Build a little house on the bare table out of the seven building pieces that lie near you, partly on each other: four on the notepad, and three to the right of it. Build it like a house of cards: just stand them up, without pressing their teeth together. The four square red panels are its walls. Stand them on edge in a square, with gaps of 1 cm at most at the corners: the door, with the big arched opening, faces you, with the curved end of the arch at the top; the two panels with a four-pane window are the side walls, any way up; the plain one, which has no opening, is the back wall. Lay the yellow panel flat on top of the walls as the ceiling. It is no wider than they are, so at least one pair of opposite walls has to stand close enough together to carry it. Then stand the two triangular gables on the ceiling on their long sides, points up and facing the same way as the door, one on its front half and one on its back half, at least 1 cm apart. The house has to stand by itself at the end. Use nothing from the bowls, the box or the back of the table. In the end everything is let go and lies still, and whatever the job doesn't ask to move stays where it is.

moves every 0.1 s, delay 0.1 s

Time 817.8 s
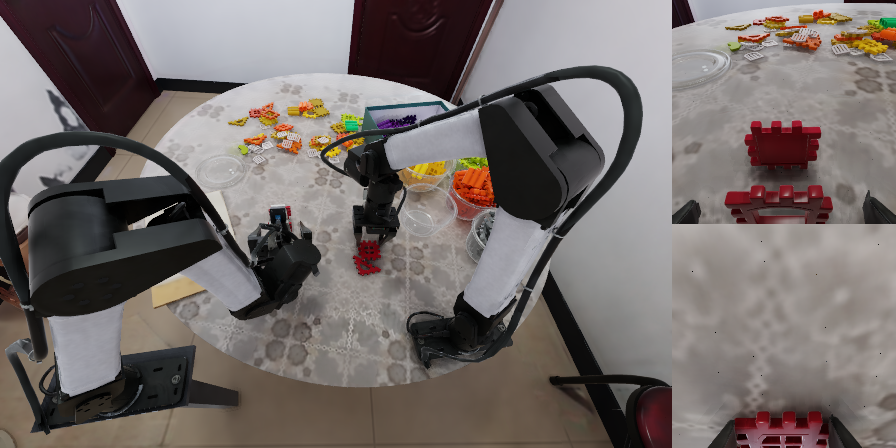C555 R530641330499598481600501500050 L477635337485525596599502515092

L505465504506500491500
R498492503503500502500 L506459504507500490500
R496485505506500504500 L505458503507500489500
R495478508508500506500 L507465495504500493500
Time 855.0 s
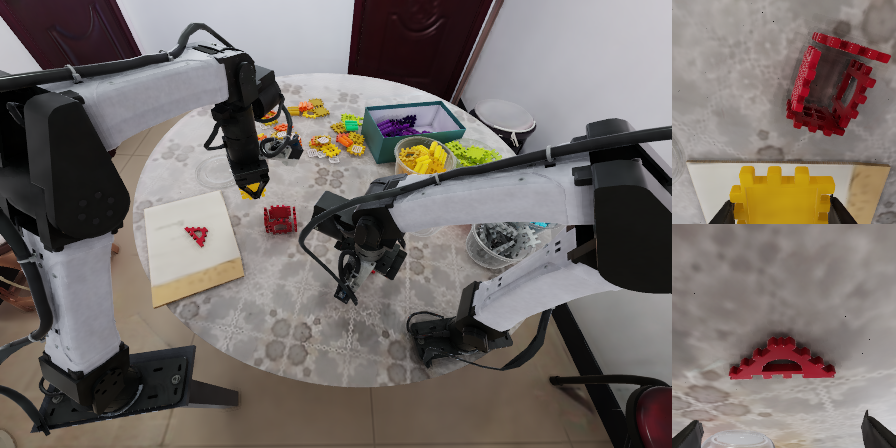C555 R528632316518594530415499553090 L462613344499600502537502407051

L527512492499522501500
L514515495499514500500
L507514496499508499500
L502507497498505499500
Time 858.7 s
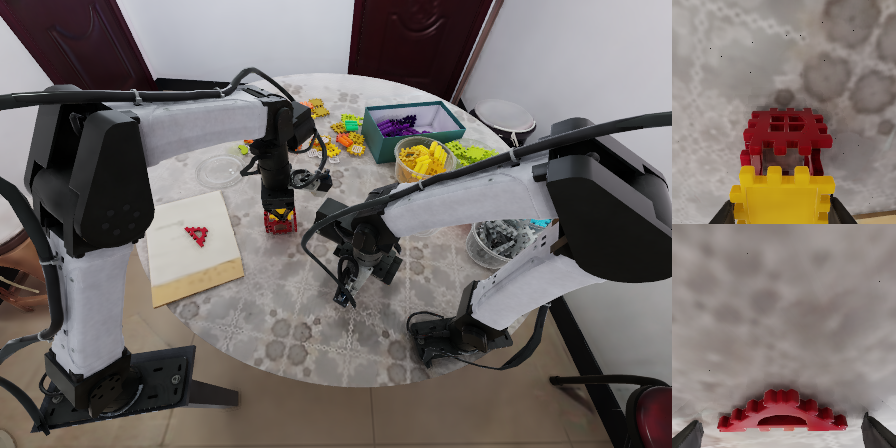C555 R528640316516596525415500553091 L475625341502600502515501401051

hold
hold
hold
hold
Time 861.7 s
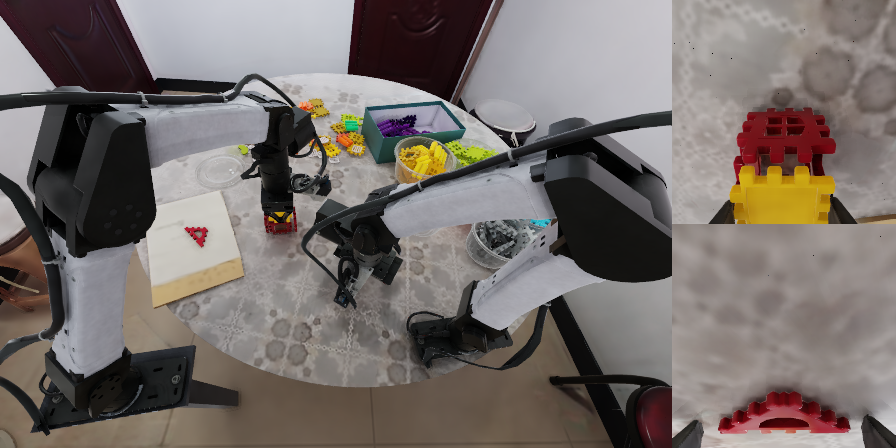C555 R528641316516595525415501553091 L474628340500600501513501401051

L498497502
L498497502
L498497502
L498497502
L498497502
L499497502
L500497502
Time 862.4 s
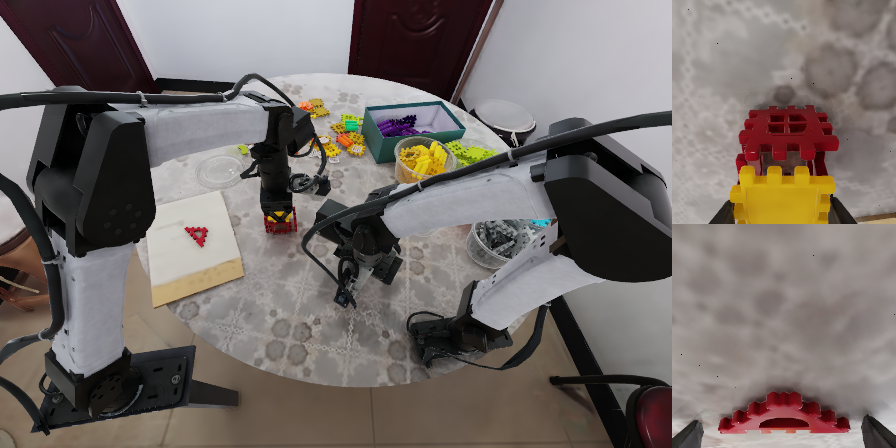C555 R528641316516595525415501553091 L473628341500600502512502401051

L501497502
L501497501
L501497501
L501497501
L501497501
L501497501
L501497501
L501498501
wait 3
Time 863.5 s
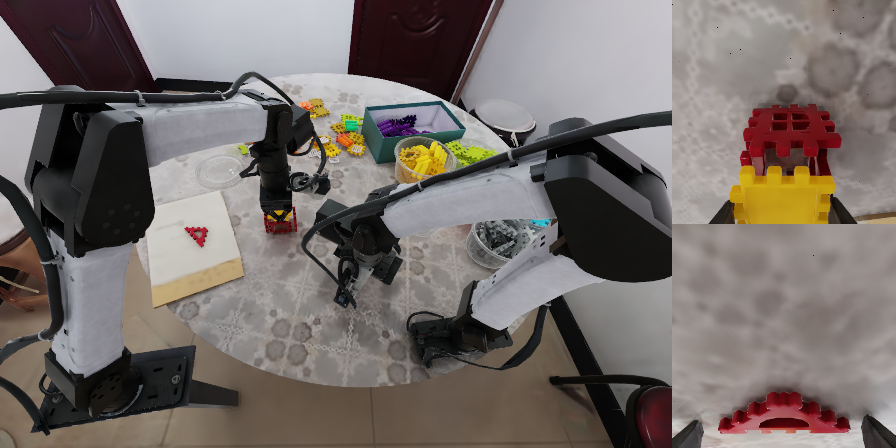C555 R528641316516595525415501553091 L474627341500600502512502401051

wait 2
L500501500
L500504500
L499506499499500501500
L499504498
L499502499
L500502499
L500503500
L499505499
L499505499
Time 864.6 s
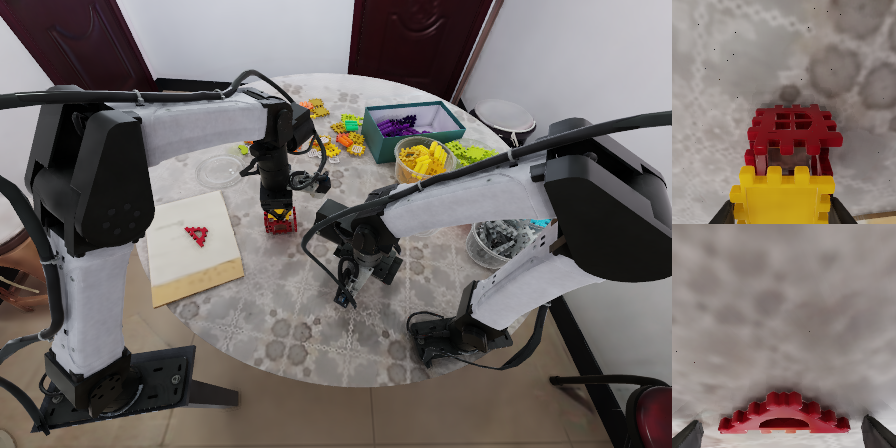C555 R528641316516595525415501553091 L474626342501600503512503401051

L499505498
L499505498
L499505498
L499505498
L499505498
L499504499
L500504499
L500504499
L500504500
L500504499
L500505499
L500505499
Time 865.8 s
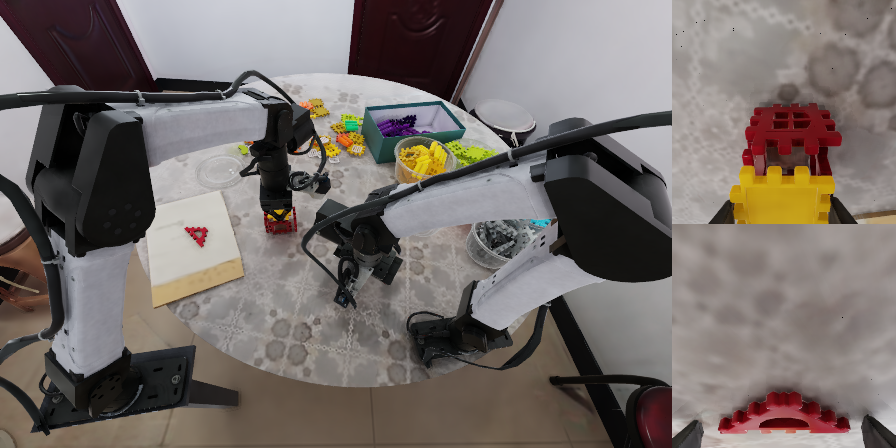C555 R528641316516595525415501553091 L474627341500600502512502401051

L500505499
L499506498
L499506498
L499506498
L499506498
L499506497
L499506497
L499506497
L498505497
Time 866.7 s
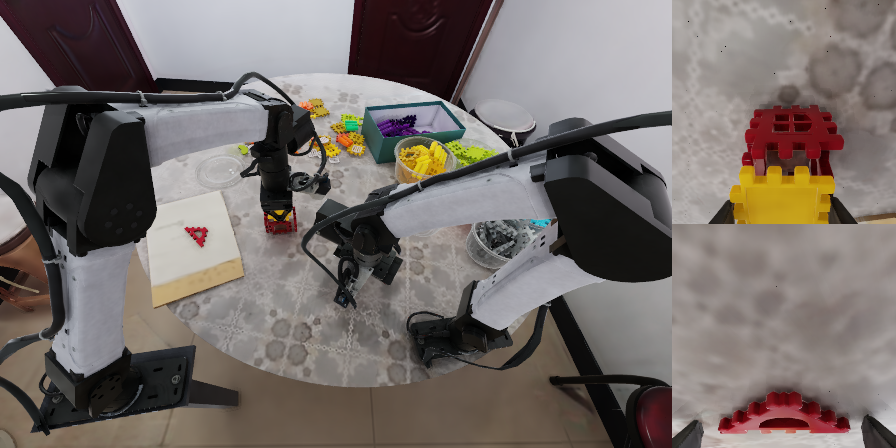C555 R528641316516595525415501553091 L474628341500600502512502401051

L499503498
L499503498
L499503498
L499503498
L499503498
L499503498
L499503498
L499503498
L499503498
L499503498
R500500501500500500495 L499503498499500501517
R500500500500500500495 L499503498499500501517
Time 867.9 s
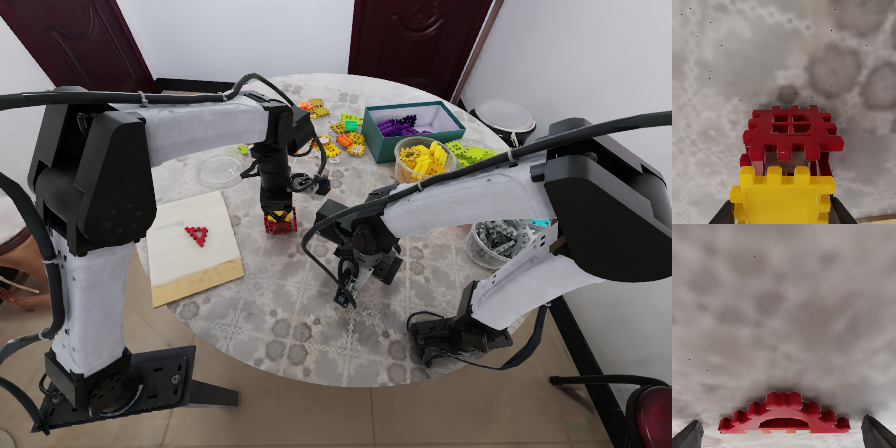C555 R528641316516595525415501553090 L473628341500600502512502401054

R500500500500500500494 L500500499499500501509
R500500500500500500494 L501497501
R500500500500500500494 L502496502
R499500501500500500494 L502496503
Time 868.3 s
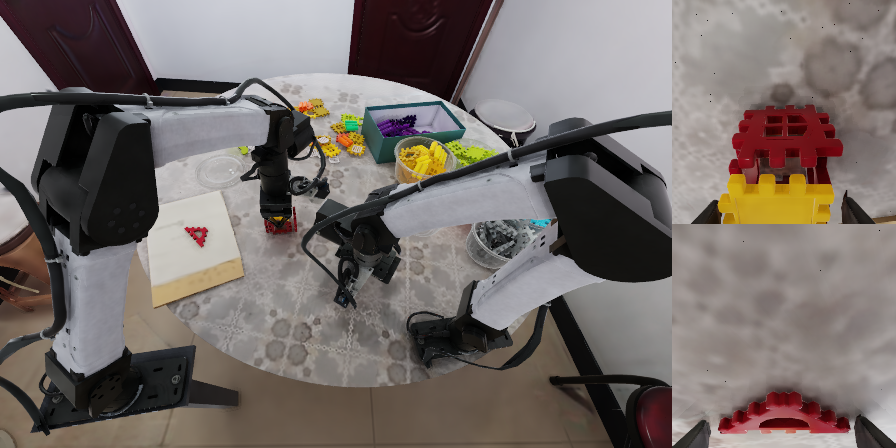C555 R528641316516595525415501553081 L473630340499600500512501401066

R500500500500500500494 L502495503
R500500500500500500494 L502495503
R500500500500500500494 L502496503
R500500500500500500494 L501497502
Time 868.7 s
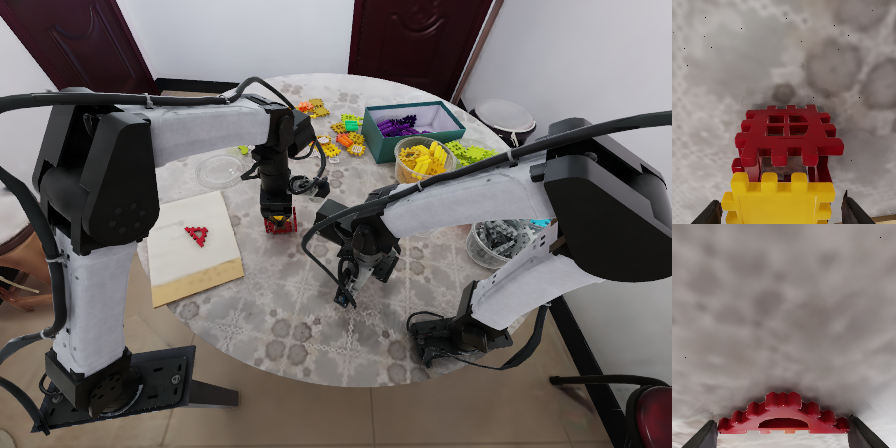C555 R528641316516595525415501553072 L473629341499600501512501401066

R500500500500500500494 L501498501
R500500500500500500495
R500500500500500500495
R500500500500500500507
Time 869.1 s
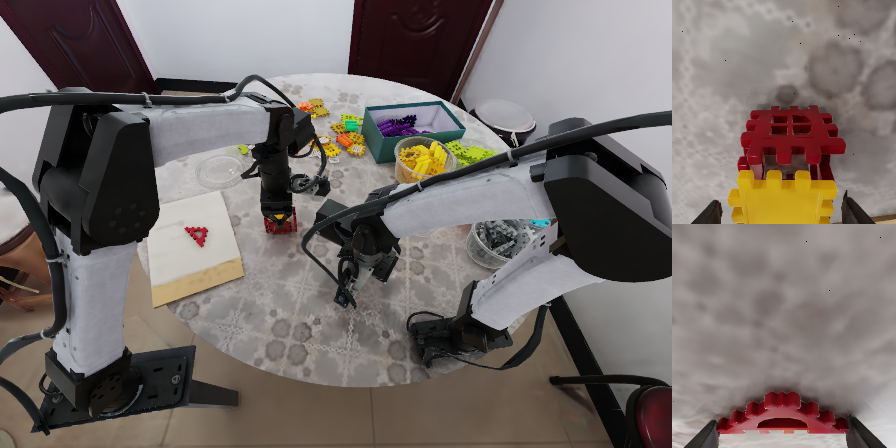C555 R528641316516595525415501553071 L473629341499600501512501401066

hold
R496493502502500503500 L501490501503500498500
R493486504503500506500 L501479503505500496500
R491479505505500509500 L501471503507500495500
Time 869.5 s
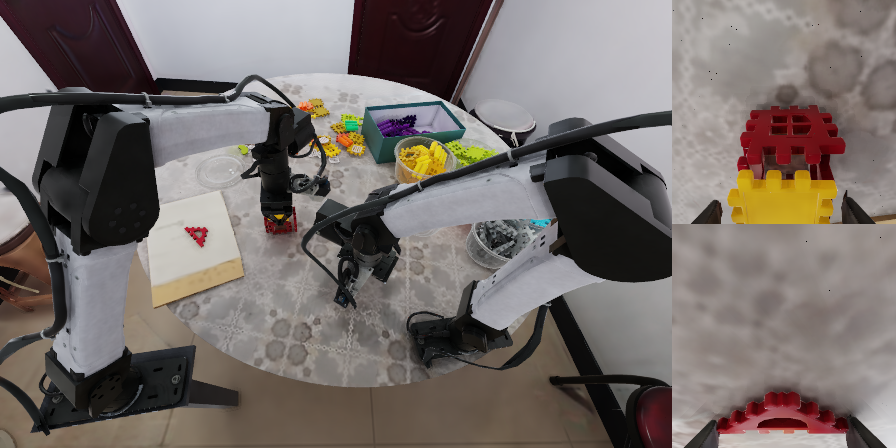C555 R528640316516595525415500553071 L473629341499600501512501401066

R489473506507500512500 L502463503509500494500
R485469506508502510500 L502456503511500493526
R482466505509504508500 L501454502511500493526
R478473507511512509500 L492461500507497496512
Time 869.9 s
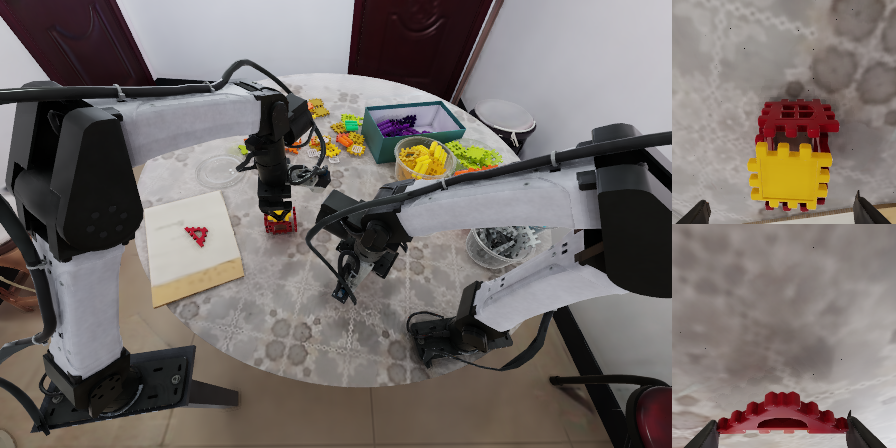C555 R525634317508595531415491552071 L474621342503600508512507401086

R473477511514520513500 L482467498503494500500
R472480512516529518500 L462482495498487504500
R469481513518535522500 L446491495495482506500
R466480514520539527500 L430495493494475508500
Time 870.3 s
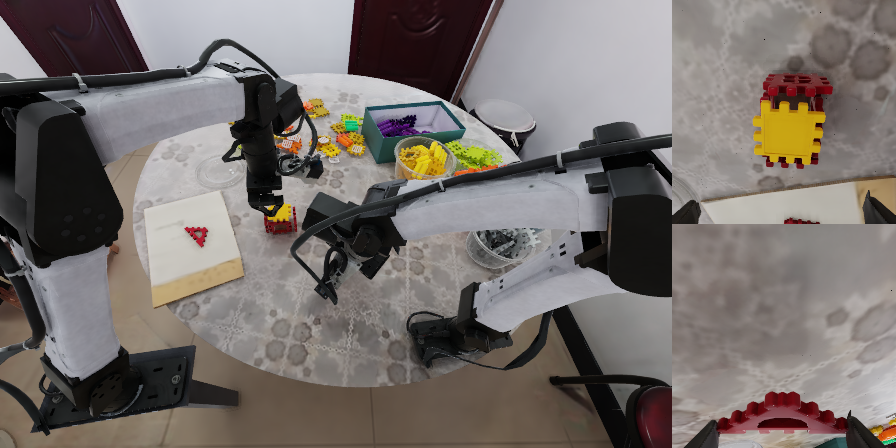C555 R517629318504591542428473564071 L465615341500600506521506402092

R465479515521542531500 L420498489492472510500
R465477515520542536500 L417497486492470511500
R465476515519542538500 L418495485492470511500
R465475514517541541500 L425498483491473511500
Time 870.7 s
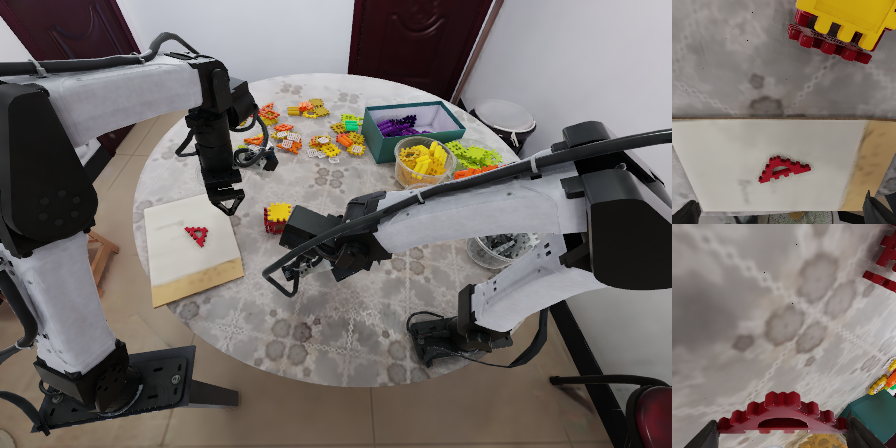C555 R507627320498582557461447575071 L442615338489599493546498411092

R464475514517539543500 L432502482490475510500
R465474513515538545500 L446504482491480508500
R466473512514536546500 L455507483492483507500
R466472511513534547500 L471508490495489505500
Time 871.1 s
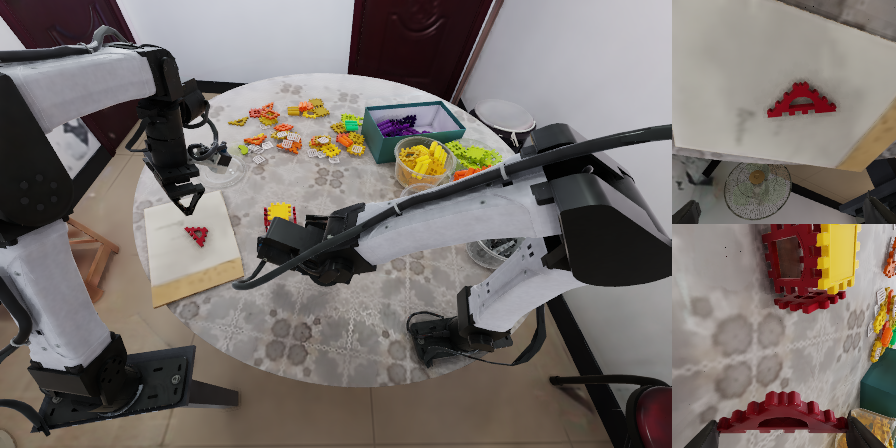C555 R496623323490570570512430571071 L422614334484597480568496427092

R467472510512533548500 L483509497498493503500
R469472511511531550500 L492507498499496502500
R470472511511530551500 L495506497
R472473512510529551500 L496505496
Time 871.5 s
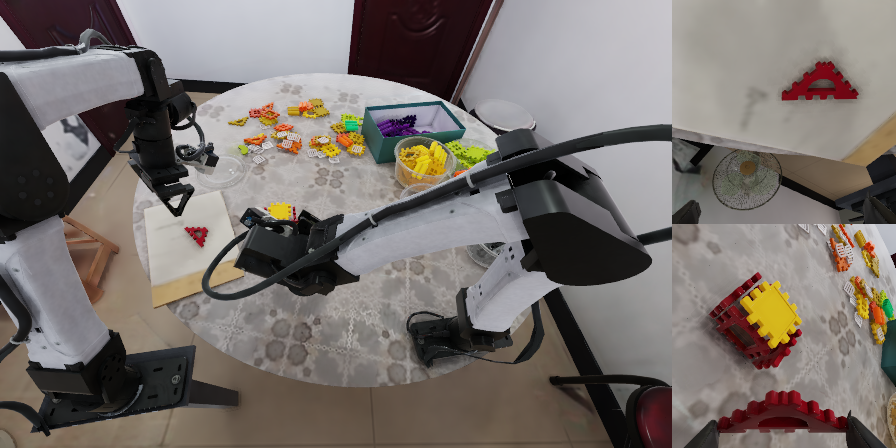C555 R485618325483556581561441553071 L417614333483596477573497432092

R473474512509527551500 L496505496
R479478519508526548500 L496505496
R485482524507524545500 L496505496
R494495524506520533500 L497504496
